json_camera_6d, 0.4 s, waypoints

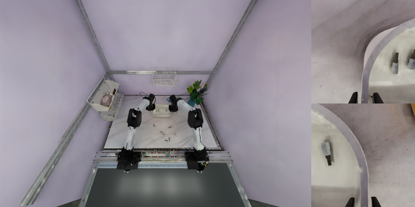R 190 91 1041, -9 48 87, 100 6 7, 19. L -46 78 1049, 13 47 88, 99 -8 -10, 18. Camera 919, 0 -63 -77
{"right": {"position": [0.190, 0.091, 1.041], "rotation": [0.022, -0.876, 0.482, 0.996, 0.062, 0.067], "gripper": 0.019}, "left": {"position": [-0.046, 0.078, 1.049], "rotation": [-0.020, -0.882, 0.471, 0.992, -0.077, -0.102], "gripper": 0.018}}

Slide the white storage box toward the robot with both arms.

{"right": {"position": [0.192, 0.090, 1.040], "rotation": [0.027, -0.875, 0.483, 0.995, 0.070, 0.071], "gripper": 0.000}, "left": {"position": [-0.047, 0.078, 1.049], "rotation": [-0.031, -0.881, 0.472, 0.992, -0.085, -0.094], "gripper": 0.000}}
